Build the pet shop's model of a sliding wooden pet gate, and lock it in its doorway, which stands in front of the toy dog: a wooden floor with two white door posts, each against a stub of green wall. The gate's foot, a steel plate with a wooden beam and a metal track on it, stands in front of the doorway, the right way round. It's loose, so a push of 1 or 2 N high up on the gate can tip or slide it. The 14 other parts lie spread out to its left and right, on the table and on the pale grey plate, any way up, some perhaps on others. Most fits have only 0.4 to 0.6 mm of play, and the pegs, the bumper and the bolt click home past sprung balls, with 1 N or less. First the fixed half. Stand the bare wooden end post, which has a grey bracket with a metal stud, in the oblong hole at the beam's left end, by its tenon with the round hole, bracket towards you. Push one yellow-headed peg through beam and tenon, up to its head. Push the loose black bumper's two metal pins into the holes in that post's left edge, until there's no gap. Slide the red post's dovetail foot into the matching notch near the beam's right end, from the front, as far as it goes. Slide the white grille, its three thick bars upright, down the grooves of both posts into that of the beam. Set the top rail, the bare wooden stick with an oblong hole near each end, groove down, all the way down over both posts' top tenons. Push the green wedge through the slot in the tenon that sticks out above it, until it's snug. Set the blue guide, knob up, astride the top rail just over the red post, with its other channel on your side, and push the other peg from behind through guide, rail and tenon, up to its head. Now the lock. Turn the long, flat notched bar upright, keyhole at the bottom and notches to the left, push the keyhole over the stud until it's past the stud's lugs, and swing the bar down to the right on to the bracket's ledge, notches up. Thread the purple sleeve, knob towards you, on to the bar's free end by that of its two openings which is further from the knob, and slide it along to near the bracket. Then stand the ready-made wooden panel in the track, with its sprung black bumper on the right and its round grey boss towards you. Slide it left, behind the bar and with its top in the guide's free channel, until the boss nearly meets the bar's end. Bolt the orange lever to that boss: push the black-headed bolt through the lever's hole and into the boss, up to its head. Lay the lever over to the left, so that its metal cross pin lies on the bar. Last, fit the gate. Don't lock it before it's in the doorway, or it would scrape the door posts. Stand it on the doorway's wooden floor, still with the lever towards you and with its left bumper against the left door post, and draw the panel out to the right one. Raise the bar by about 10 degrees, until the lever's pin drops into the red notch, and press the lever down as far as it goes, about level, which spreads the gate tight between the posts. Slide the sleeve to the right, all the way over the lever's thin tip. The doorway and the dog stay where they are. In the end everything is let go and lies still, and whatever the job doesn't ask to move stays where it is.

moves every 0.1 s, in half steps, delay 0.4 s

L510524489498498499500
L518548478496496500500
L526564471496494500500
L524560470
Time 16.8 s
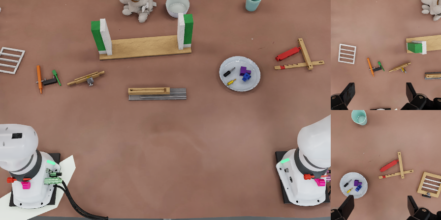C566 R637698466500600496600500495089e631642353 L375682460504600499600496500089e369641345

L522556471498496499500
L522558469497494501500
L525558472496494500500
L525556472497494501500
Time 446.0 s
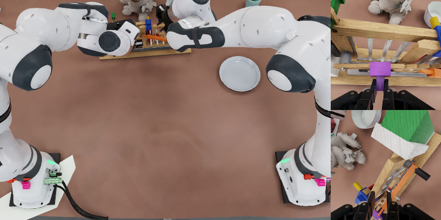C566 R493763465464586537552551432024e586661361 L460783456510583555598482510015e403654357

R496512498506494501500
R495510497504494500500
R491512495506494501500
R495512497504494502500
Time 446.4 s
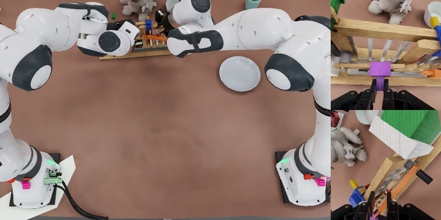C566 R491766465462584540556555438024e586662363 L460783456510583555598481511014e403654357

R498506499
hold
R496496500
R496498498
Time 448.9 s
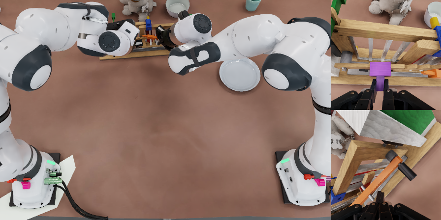C566 R491778457460582541558557443000e584665364 L460783456510583555598481511015e403654357

R498502508
R498502508
R497502505
hold
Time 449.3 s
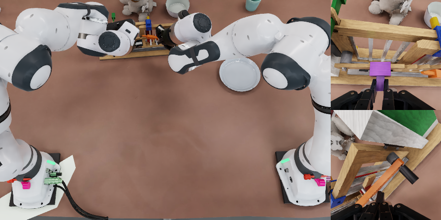C566 R491778459459582541558558443000e584666365 L460783456510583555598481511015e403654357

hold
hold
hold
R501500480
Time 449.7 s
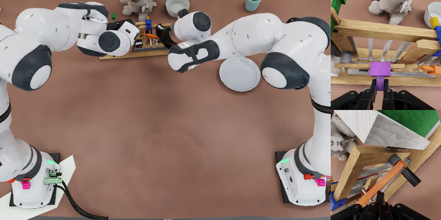C566 R491778460459582541558558443000e584666365 L460783456510583555598481511015e403654357

R504500462
R506498449
R508498453
R523506471
R535514484
R546518498
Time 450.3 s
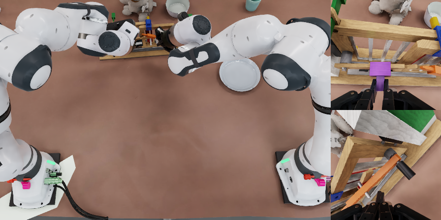C566 R491778453459582541559558443000e584664364 L460783456510583555598481511015e403654357

R540516500
R523508498
R520506497
R520506497497500501500
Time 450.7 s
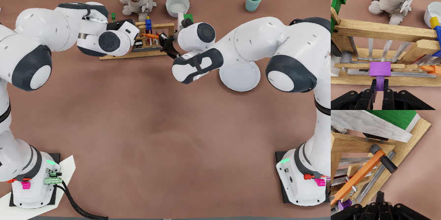C566 R496781450460582541558558443000e586662362 L460783456510583555598481511015e403654357

R527510500
R521506502
R508502502
R504502504
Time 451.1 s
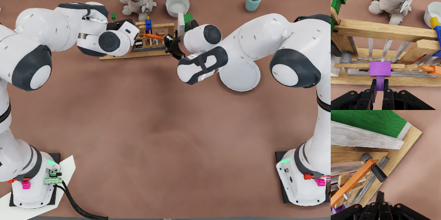C566 R501783449459582540558557442000e589662365 L460783456510583555598481511015e403654357

R507502508
R504502506
R497502505
R496500507
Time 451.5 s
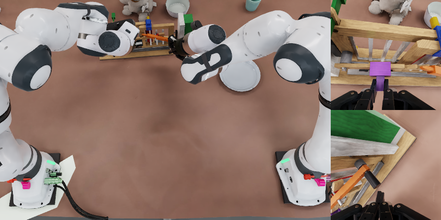C566 R504784451459582540558557442000e591662367 L460783456510583555598481511015e403654357

R501502507
R501500507
R501500507
R499500506
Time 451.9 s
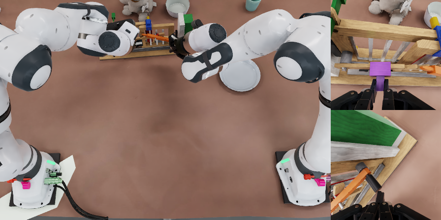C566 R504784452459582540558557442000e592662368 L460783456510583555598481511015e403654357

R502500505
hold
hold
hold
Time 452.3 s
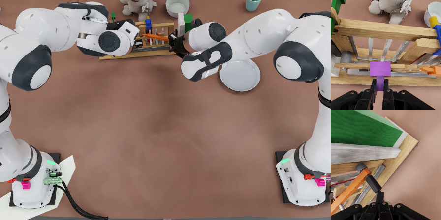C566 R504784453459582540558557442000e592662369 L460783456510583555598481511015e403654357

hold
hold
hold
hold
R496496491
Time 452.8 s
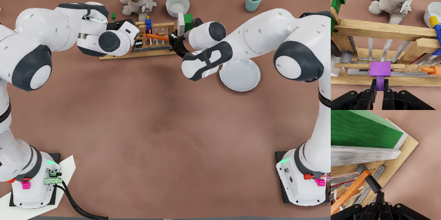C566 R504784453459582540558557442000e592662369 L460783456510583555598481511015e403654357

R493492483
R486484493
R485478508
R480476521
R477478520
R476480517
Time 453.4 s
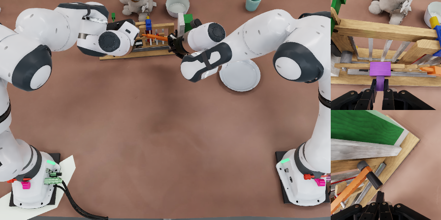C566 R502783451459582540558558443000e591662368 L460783456510583555598482511015e403654357

R478480518
R479480519
R478478518
R476480517
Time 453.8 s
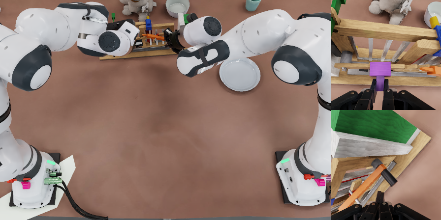C566 R498778456459582540558558442000e590662366 L460783456510583555598481511015e403654357

R477480520
R482486522
R488492523
R495506518
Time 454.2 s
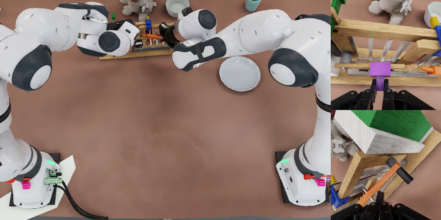C566 R493774459459582540558558442000e588663365 L460783456510583555598481511015e403654357

R497514510
R499514502 L500502500499500502490
R498510499 L500504500499500506490
R500510500 L500504500498500508490
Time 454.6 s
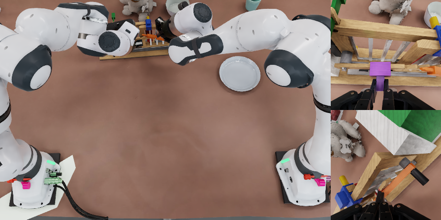C566 R490772464459582540558557442000e586665366 L460783456510583555598481511015e403654357

R500512500 L500504500498500508490
R500512500 L498506499498500508490
R498512499 L498506499500500509490
R500514500 L500506500499500511490
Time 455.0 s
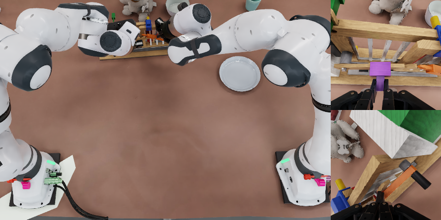C566 R490775464459582540558557442000e585666367 L460783456507583555598485511015e403654357

R498514499 L500506500500500509490
R498516499 L500506500498500508490
R498520499 L500508500498500508490
R498522499 L500508500497498510490
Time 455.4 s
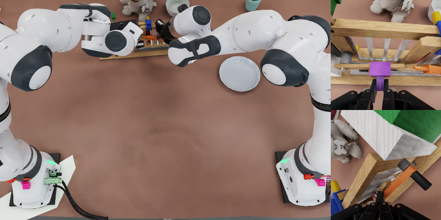C566 R490777464459582540558557442000e585667368 L459784456502584554599491511015e403655357

R500518500 L500506500500500509490
R500516500 L500504500500500509490
R500516500 L502504501499500506490
R501512498
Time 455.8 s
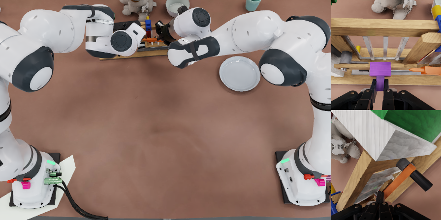C566 R490780464459582540558557442000e584669369 L459786456497585553599497511015e404655357

R501506498
hold
hold
hold
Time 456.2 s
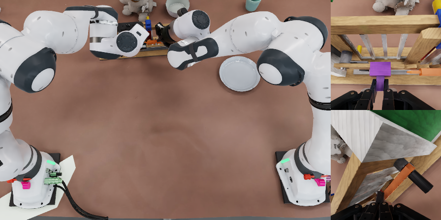C566 R490782464459582541558558442000e584670370 L459787456493585553599501511015e405656357

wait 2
R504488497
R506472496
R525460486
R541458476
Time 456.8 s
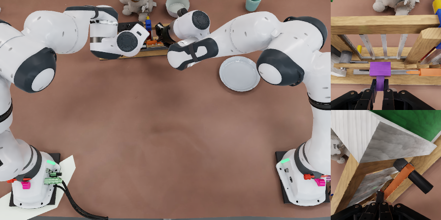C566 R490782464459582540558557442000e584669370 L459787456493585553599501511015e405656357

R552466468 L506500501
R549466469 L517502502
R546466472 L526502502
R542468474 L526502502
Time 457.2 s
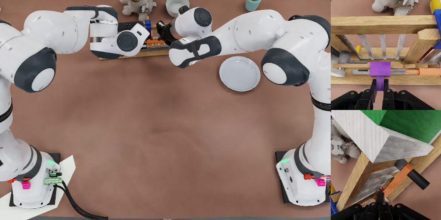C566 R494777462460582540558557442000e587665368 L460786456494585553599501511015e406656357

R529476483 L518500500
R522482487 L509500500
R519484489 L504500500
R520484488 L503500499
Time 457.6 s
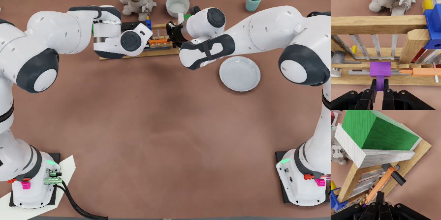C566 R504771456460582540558557442000e594657363 L464787456494585553599501511015e407657358

R516484490 L503500499
R513486493
R512488495 L503500499
R506490496
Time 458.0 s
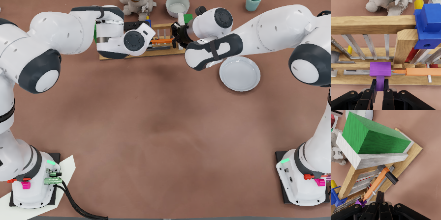C566 R508768453460582540558557442000e598653361 L466787457494585553599501511015e408658358

R503492499 L503500499
R499494502 L507502499
R499494502 L509502500
R499494502 L509502500
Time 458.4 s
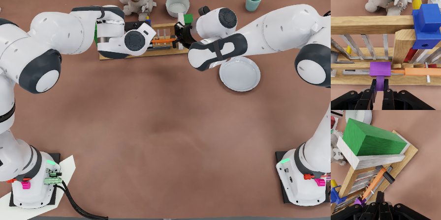C566 R510767452460582540558557442000e600652359 L466787457494585553599501511015e408658358

R499494502
hold
hold
hold
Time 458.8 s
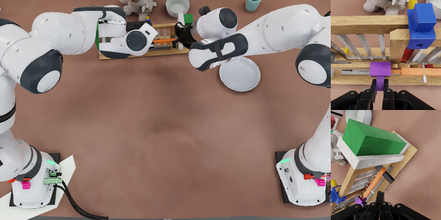C566 R510767452459582540558557442000e601651359 L468787457494585553599501511015e409659358

hold
L504500500
L511500501
L518500500
L520500501
L515500501
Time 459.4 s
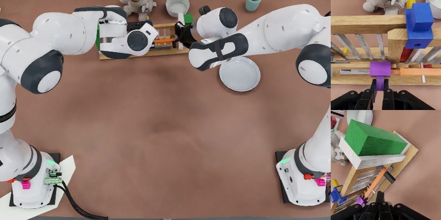C566 R510766452459582540558557442000e601651359 L468787457493585553599501511015e409659359

L511500501
L509500500
L511500501
L512500499
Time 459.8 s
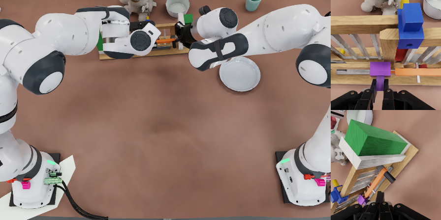C566 R510766452459582540558557442000e601651359 L471787457493585553599501511015e410660359

L507500499
L504500500
L504500500
L505500498
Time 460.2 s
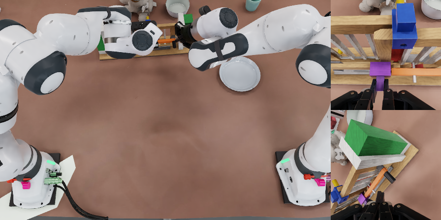C566 R510766452459582540558557442000e601651359 L472787457493585553599501511015e411660359

L504500500
L504500500
L504500500
L504500500
L504498500
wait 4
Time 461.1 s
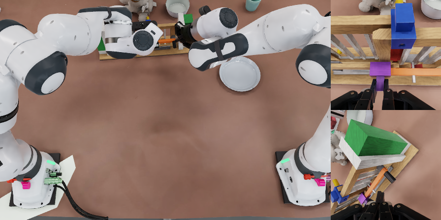C566 R510766452459582540558557442000e601651359 L473787457493585553599501511015e411661359

L501500498500500500514
L501500498500500500505
L501500498500500500505
L496500500
hold
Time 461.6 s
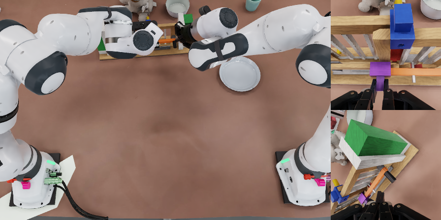C566 R510766452459582540558557442000e601651359 L473787457493585553599501511015e411661359

hold
hold
hold
hold
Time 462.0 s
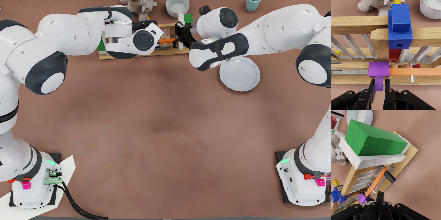C566 R510766452459582540558557442000e601651359 L473787457493585553599501511020e410660358

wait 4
L501484489
L501468480
L503452468
L504450466
L488456462
L471460461
L460462455
L459462457
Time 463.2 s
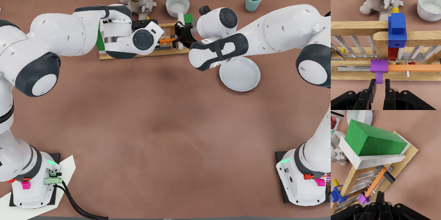C566 R510766452459582540558557442000e601651359 L474778452494584553599501511020e406655354

L476478477
L489496495
L499506506
L500506504
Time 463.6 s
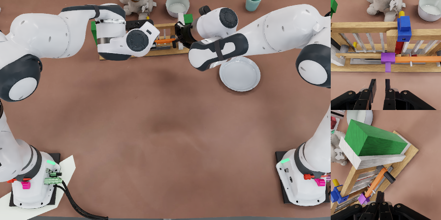C566 R510766452459582540558557442000e601651359 L468770443494585553599501511020e400649348

hold
hold
hold
hold
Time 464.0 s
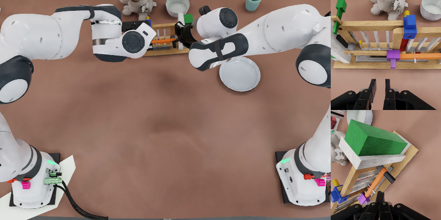C566 R510766452459582540558557442000e601651359 L467769442493585553599501511020e397647346

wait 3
R505520507
R510538516
R512550524
R510548525
R507542521
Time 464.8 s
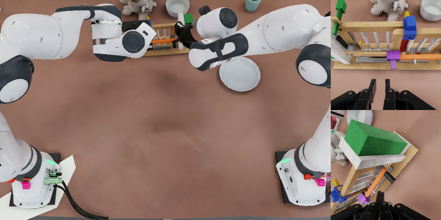C566 R511767452459582540558557442000e601652361 L467769443493585553599501511020e397647347

R506540519
R502526514
R497522510
R494520508
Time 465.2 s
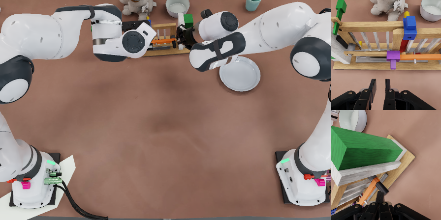C566 R514777456460582540558557442000e600656367 L467769443493585553599501511020e397647347

R495520509
R494516508
R493510505
R493514505
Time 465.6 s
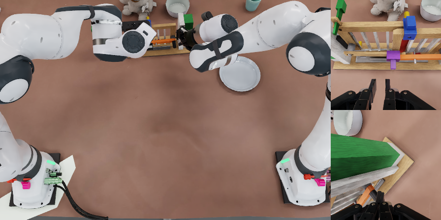C566 R514782458460582540558557442000e599659371 L467769443493585553599501511020e397647347

R488510505
R487506504
R488500501
R493502501
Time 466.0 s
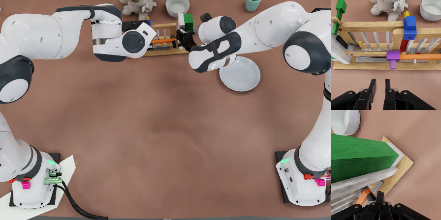C566 R513785459459582540558557442000e598662373 L467769443493585553599501511020e397647347

R491502500
R488502501
R488502501
R489502499
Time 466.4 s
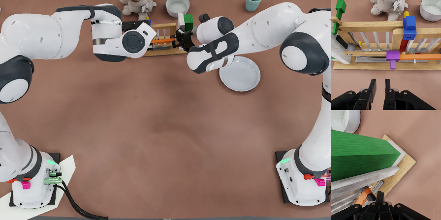C566 R512785460459582540558557442000e597662373 L467769443493585553599501511020e397647347

R489502499
R489502499
R489502499
R489502499
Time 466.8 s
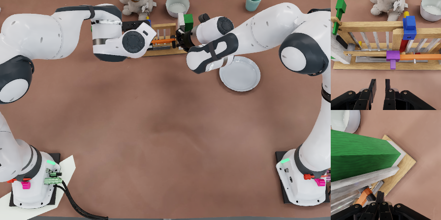C566 R512785460460582540558557442000e597663373 L467769443493585553599501511020e397647347

R489502499
R489502499
R489502499
R489500499
R489500499
R489500499
R489500499
R503500499
R514498498
R519488489
R521478481
R515470474
R517472475
R515486488
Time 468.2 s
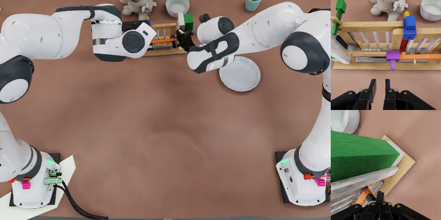C566 R514785459459582540558557442000e598661373 L467769443493585553599501511020e397647347

R509496496
hold
hold
hold
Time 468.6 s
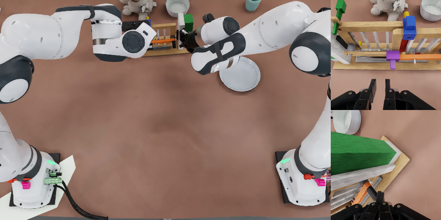C566 R516779455459582540558557442000e601657369 L467769443493585553599501511020e397647347

R503480490500500500540
R504462479500500500540
R508448471500500500540
R511450470498500499534
